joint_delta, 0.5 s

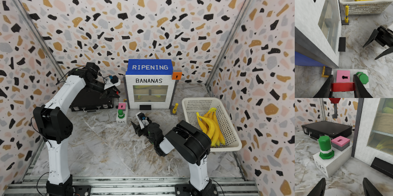R joints 41 115 35 69 2 0, 358 -6 83, 77 61 -18, 63 -78 1, 62. L joints -10 129 128 -72 49 70, 456 100 209, 7 -78 -62, -100 -5 -5, 33. Camera -60 -57 795, 64 -2 -77, -1 -100 1

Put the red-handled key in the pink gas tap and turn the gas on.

R500500500500500500501 L504560527482540527467
